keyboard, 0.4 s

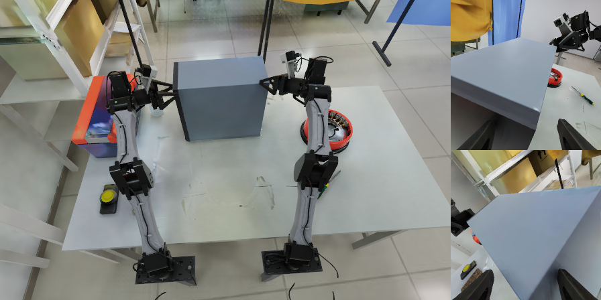R 151 611 702, -83 23 51, 56 47 68, 68. L -206 622 665, 92 9 39, 40 -19 -90, 67. Camera 956, -1 84 54, 100 1 0

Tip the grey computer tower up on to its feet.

R> d10 r2 w3 e1 x1 L> a16 w2 q2 x1
